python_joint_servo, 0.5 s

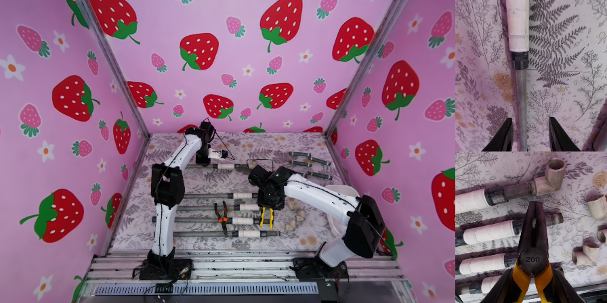R joints 46 90 72 -69 9 58, 219 -116 118, 15 -4 -99, -22 -98 1, 43. L joints -18 127 119 -70 -4 73, 460 173 105, 18 2 -98, -98 1 -18, 38. Camera -133 45 894, 64 1 -77, -1 -100 -2
right.servo_j([0.807, 1.563, 1.256, -1.208, 0.152, 1.009])
right.gripper.move(0.043)
left.servo_j([-0.313, 2.225, 2.078, -1.225, -0.075, 1.274])
left.gripper.move(0.038)

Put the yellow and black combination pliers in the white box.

right.servo_j([0.509, 1.433, 1.093, -1.215, 0.120, 0.645])
right.gripper.move(0.000)
left.gripper.move(0.037)
